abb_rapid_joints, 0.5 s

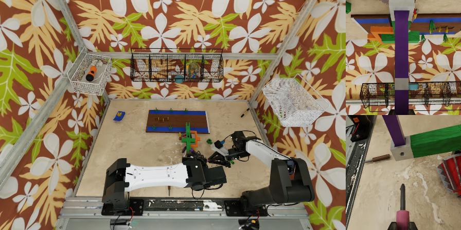R joints 3 84 45 -56 -64 -80, 200 -139 116, -10 89 -45, 97 -2 -26, 11. L joints -82 100 87 -64 -59 107, 193 -28 223, 86 0 -51, 2 100 2, 12. Camera -109 64 874, 63 0 -78, 0 -100 1
T_ROB_R: MoveAbsJ [3.4,84.1,45.1,-55.6,-63.7,-79.7], vmax, fine, tool0;
T_ROB_R: g_MoveTo 11.0;
T_ROB_L: MoveAbsJ [-82.3,99.5,86.8,-63.7,-59.4,106.9], vmax, fine, tool0;
T_ROB_L: g_MoveTo 11.6;

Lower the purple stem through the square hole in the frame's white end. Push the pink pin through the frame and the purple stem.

T_ROB_R: g_MoveTo 0.0;
T_ROB_L: MoveAbsJ [-82.2,100.2,83.9,-60.6,-59.0,106.9], vmax, fine, tool0;
T_ROB_L: g_MoveTo 0.0;
